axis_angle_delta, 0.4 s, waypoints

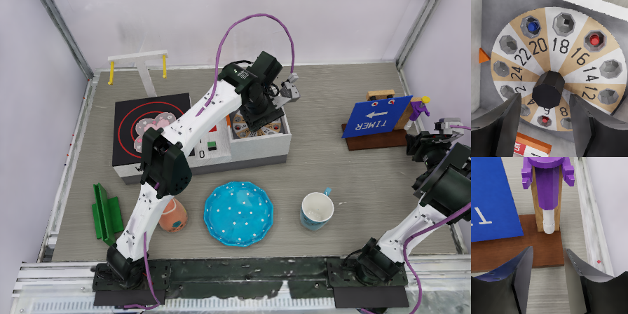R 369 -508 86, 99 0 -13, 0 -100 -1, 32. L 404 -28 142, 34 -26 -90, -90 -38 -23, 51. Camera -193 7 938, 51 2 -86, -1 -100 -3

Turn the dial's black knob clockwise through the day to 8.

right gripper: 3.2
left position: 0.4 -1.0 -0.1; rotation: -0.41 0.25 0.87 44.5; gripper: 5.2
